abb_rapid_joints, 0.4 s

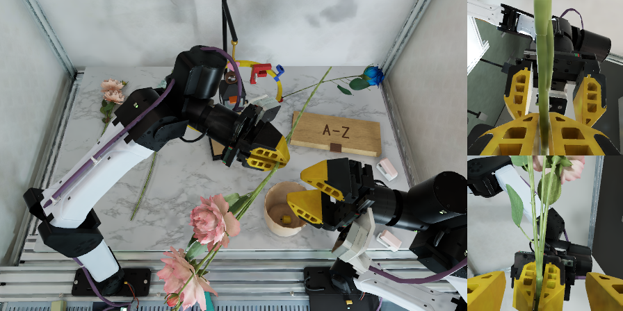R joints 53 33 69 -24 -30 -78, 50 -114 493, 15 98 17, 10 -18 98, 58. L joints -53 97 123 -50 63 -84, 105 -90 482, -49 -86 -17, 16 -28 95, 4. Camera -158 -9 950, 50 -1 -87, -1 -100 1
T_ROB_R: MoveAbsJ [52.9,33.5,68.8,-24.4,-29.8,-77.7], vmax, fine, tool0;
T_ROB_R: g_MoveTo 57.8;
T_ROB_L: MoveAbsJ [-52.7,96.8,123.3,-49.6,63.4,-84.4], vmax, fine, tool0;
T_ROB_L: g_MoveTo 4.2;

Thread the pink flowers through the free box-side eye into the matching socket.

T_ROB_R: MoveAbsJ [52.6,33.7,68.9,-24.9,-29.9,-78.2], vmax, fine, tool0;
T_ROB_R: g_MoveTo 58.5;
T_ROB_L: MoveAbsJ [-52.5,97.2,123.3,-47.9,63.9,-84.5], vmax, fine, tool0;
T_ROB_L: g_MoveTo 0.0;
